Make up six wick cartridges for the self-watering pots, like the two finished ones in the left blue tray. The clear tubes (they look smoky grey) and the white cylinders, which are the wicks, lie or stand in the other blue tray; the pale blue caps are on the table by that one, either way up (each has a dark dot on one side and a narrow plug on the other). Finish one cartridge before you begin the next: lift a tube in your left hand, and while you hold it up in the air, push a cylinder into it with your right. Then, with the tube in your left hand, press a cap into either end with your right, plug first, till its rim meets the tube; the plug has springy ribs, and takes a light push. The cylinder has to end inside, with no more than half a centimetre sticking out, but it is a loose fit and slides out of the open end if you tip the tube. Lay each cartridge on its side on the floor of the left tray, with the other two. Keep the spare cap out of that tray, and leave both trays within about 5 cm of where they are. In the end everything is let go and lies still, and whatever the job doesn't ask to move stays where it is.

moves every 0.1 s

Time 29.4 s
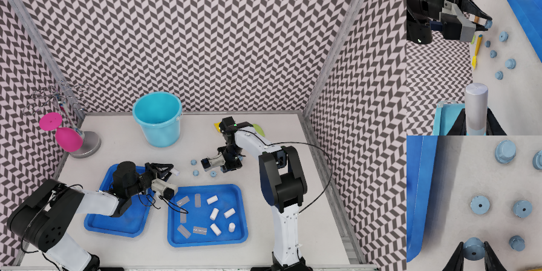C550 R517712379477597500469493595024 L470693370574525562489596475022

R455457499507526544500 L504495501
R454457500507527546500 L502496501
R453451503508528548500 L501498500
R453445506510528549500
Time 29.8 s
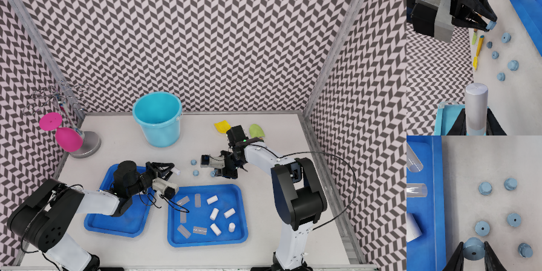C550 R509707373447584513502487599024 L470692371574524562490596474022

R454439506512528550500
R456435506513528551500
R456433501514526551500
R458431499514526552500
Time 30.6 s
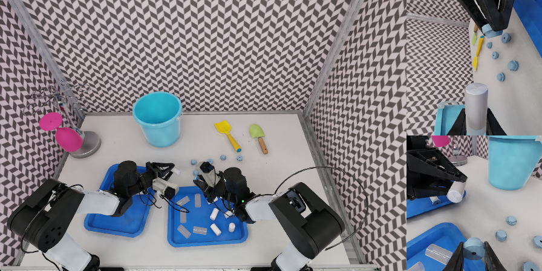C550 R489697361421532552556504582024 L470692371574524562490596474022

R470465499507514530500
R474470504506511523500
R483465512508508518500
R486462514509506515500
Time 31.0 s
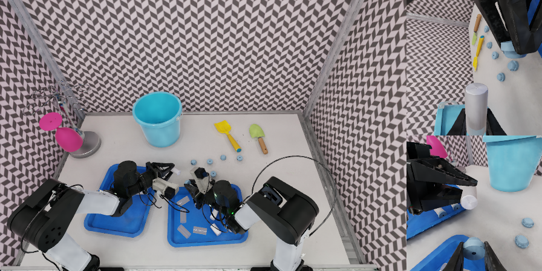C550 R482699359422523559562513577024 L470692371574524562490596474022

R490461513509504513500
R492466508508502511500
R493471505507501509500
R493472504507501509500
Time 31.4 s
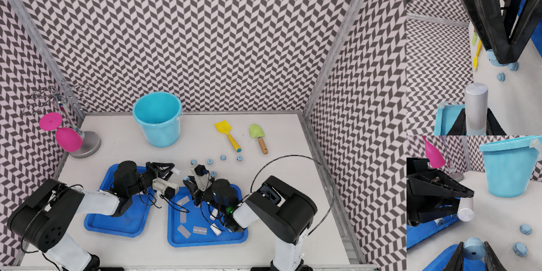C550 R481697361423520561564514576024 L470692371574524562490596474022

R493473503507500508500
R493473503508500508500
R494475503507500507500
R496481502505500506500
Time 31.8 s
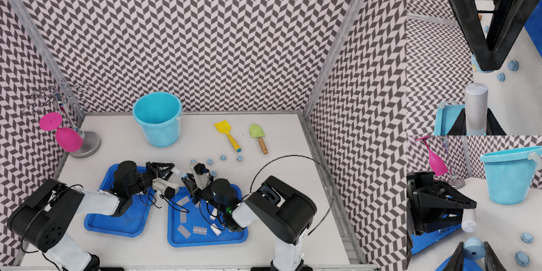C550 R480692362422514562563514576024 L470692371574524562490596474022

R498488501503500504500
R500494500
R500498500
hold
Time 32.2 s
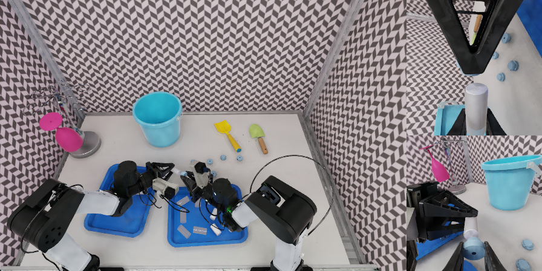C550 R479690362422510562563514577024 L470692371574524562490596474022

hold
hold
L503500499496497496500
L506500498490494492500
L508500497491496492500
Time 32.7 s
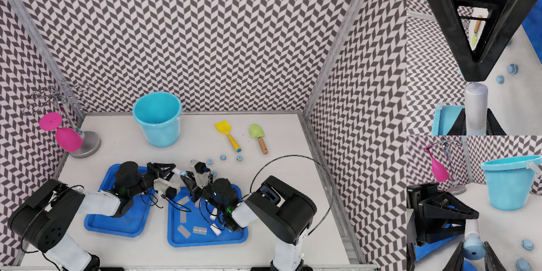C550 R479689362422510562563514577024 L472692370574524562494595470022

L506500497494497494500
L504500498497499497500
L505500497
L504500498506501504500
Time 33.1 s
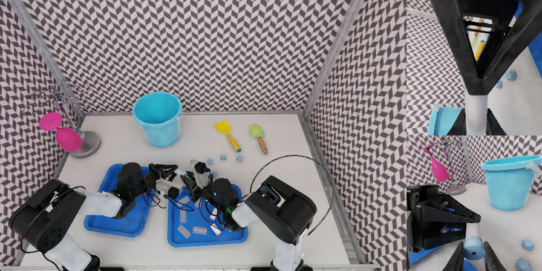C550 R479690362422510562563514577024 L474692369575524562496594467022

L504500499513502510500
L503500498505502504500
L503501497495501496500
L503501495486500489500
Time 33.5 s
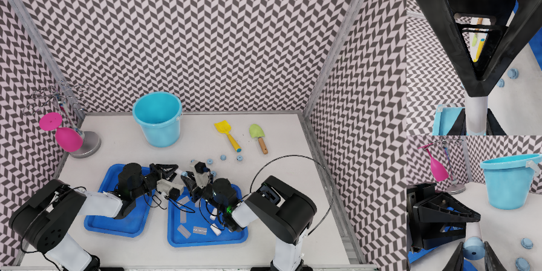C550 R480690363423510562563514576024 L474692369574524563494595470022

L503500495481499484500
L505500495491501492500
L506499494503504501500
L508498494509507506500
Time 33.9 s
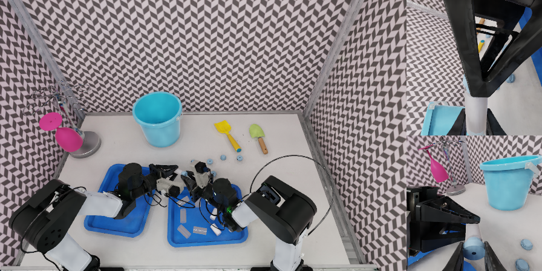C550 R480690363423510563563514576024 L474692369574525563500593463022

L509497493510509508500
L510496493510509508500
L511496491508509507500
L511497491506508505500
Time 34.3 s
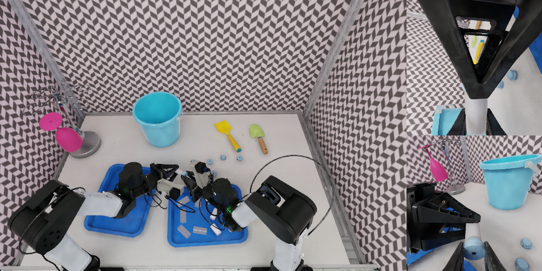C550 R480690363423510563563514576024 L475692369574525562492595471022

L511499491503507503500
L510499491502507502500
L509500492501506501500
L508500492501506500500
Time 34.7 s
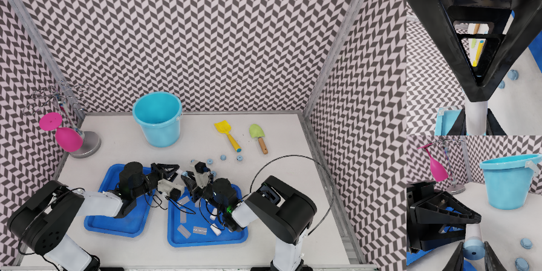C550 R480690363423510563563514576024 L475691368574525562490596473022

L508500492500506500500
L508500492500506500500
L508500492500505500500
L508500492499505499500
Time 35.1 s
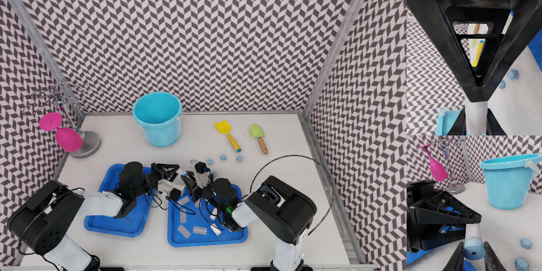C550 R480690363423510563564514576024 L475691368574526562489596474022

L507500492499505499500
L507500493499505499500
L507500493499504499500
L506499493500504499500
R499498500 L506499494500504499500
R499498500 L506499494500504499500
R499498500 L506499494500504499500
R499498500 L506499494500504499500
R499498500 L506498494500504499500
R499498500 L506499494500504499500
R499498500 L506499494500504499500
R499498500 L506499494500504499500
R499498500 L506499494500504499500
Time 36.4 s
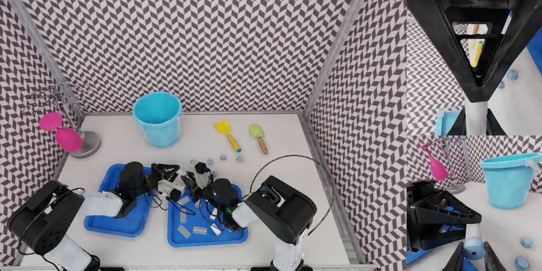C550 R480690362423511562563514576024 L476692368575526561489596473022

R499498500501500500523 L506499494500504499500
R499498500501500500523 L506499494500504499500
R500498501501501500514
R500499502 L486500515501492501500
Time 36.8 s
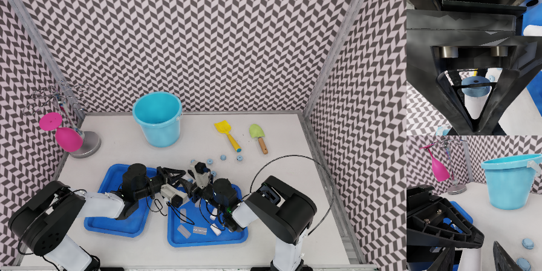C550 R479690362422510562562514577046 L482691362582525551487596473022

R501500502 L485500517501490501500
L486499516501491501500
R501500502 L489499514501492501500
R501500502 L492499510501493501500
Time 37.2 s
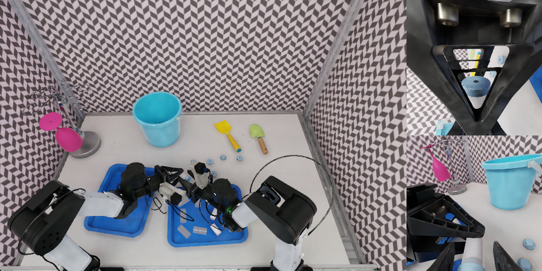C550 R479690362422510561562514577046 L479691365580526555488596473022

L495499506501495500500
R502500502 L497500503
R501501501
hold
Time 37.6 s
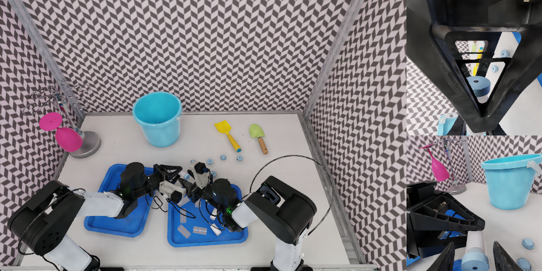C550 R479690362422510562563514576046 L478691366578525558489596474022

L500502498
L500502498
L500503498
L500503498
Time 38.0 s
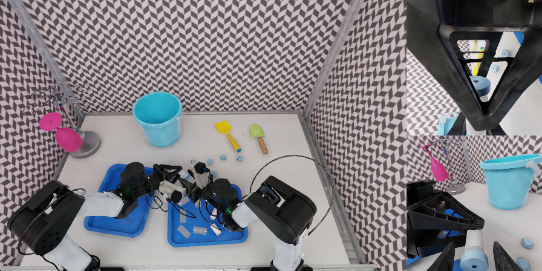C550 R479690362423510562563514576046 L478690366578524558489596474022

L500503498
L500503498
L500503498
R506498495 L498503499499502501500
R512497489 L496503501499503501500
R520499481499499499500 L490510505496502502500
R526502475498499498500 L486517508494500504500
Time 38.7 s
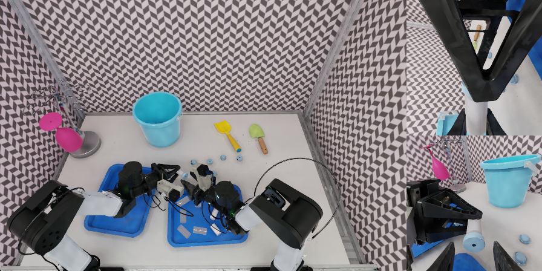C550 R482689360423511562563514576046 L476691367577524558490596474022

R526523474492498491500 L483531497485499509500
R523544475485497484500 L481543486477499514500
R530551468480495475489 L471539475470497518500
R539551459476493469489 L459528468467494520500
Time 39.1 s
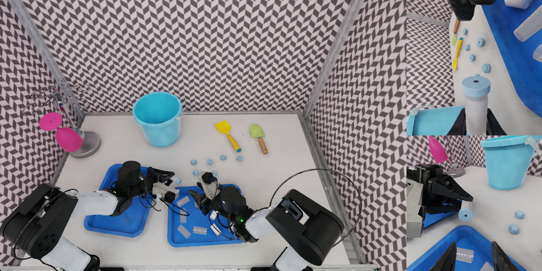C550 R490696351424528559564513576039 L468700364571545554482586453022

R546534456476492467494 L449518466465491522500
R547527456476491465500 L443517464462489524500
R547531455472491460500 L439522462458488527500
R548533454470491457500 L436523458455487528500
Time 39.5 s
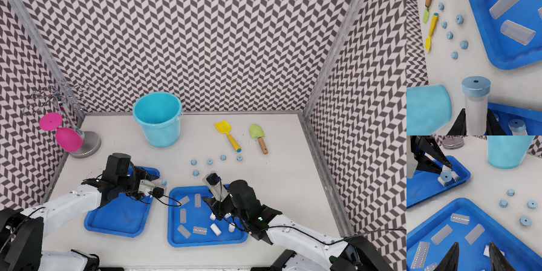C550 R501694343432554550562506578036 L452699360554571546476565428022

R549535452467491455500 L437522457455488527500
R552533452467491454500 L439519456456488526500
R552529454469492455500 L443522461458489524500
R551525456470492456500 L448521465461490522500
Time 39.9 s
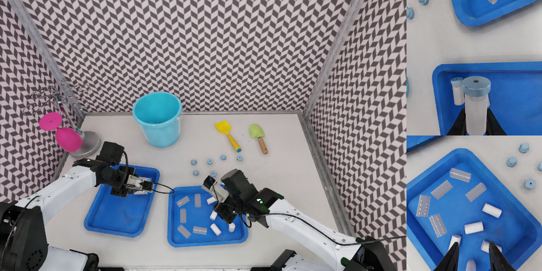C550 R511698334457586527558502582036 L435703355530592523480530407022

R546523460473493459500 L457520471467493517500
R539519464476493463500 L466518476473495513500
R531520470480494470500 L478515477480498508500
R526520475483495475500 L488511479486500505500
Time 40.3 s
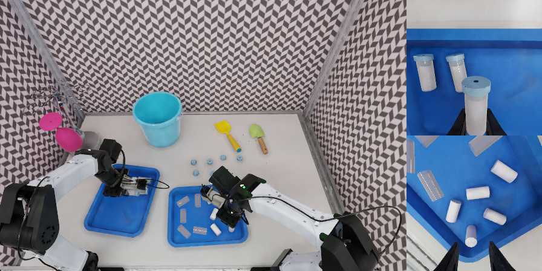C550 R519703326487599506552502585036 L426708352518598506486508401022

R521517481488497483500 L494505483490502503500
R517513485491498489500 L496503485492502502500
R512507489494500493500 L497503485492503502500
R510505490495500495500 L497503485492503502500
